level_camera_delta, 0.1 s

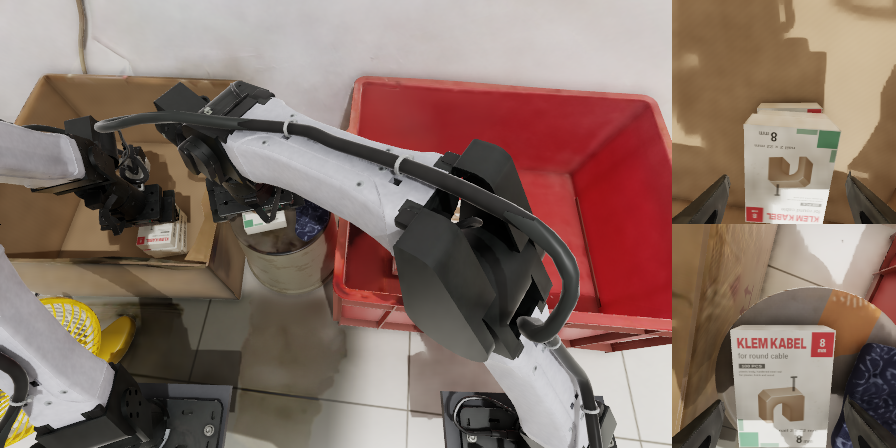R -118 508 274, -5 97 24, 97 -1 23, 84. L -359 639 311, -2 99 17, 99 0 15, 83. Camera 730, 0 90 43, 100 0 0

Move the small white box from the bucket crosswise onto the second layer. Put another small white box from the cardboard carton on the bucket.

R501504500501501500501 L501510496499503500501
